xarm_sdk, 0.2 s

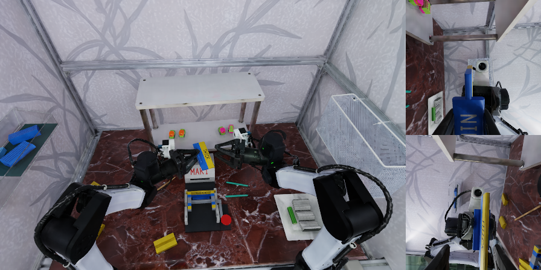R 360 -60 249, 26 97 -2, 9 -4 -100, 45. L 363 21 230, 49 -87 0, -4 -2 100, 29. Camera -116 22 828, 70 -4 -72, -6 -100 0
right.set_servo_cartesian([359.8, -59.8, 249.4, -90.9, -5.6, -14.9])
right.set_gripper_position(427)
left.set_servo_cartesian([363.4, 20.5, 230.5, 89.7, -2.4, 29.0])
left.set_gripper_position(279)

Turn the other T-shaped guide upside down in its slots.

right.set_servo_cartesian([365.0, -58.6, 249.6, -90.3, -6.2, -16.1])
right.set_gripper_position(437)
left.set_servo_cartesian([356.1, 23.1, 244.8, 85.9, -4.4, 28.4])
left.set_gripper_position(176)
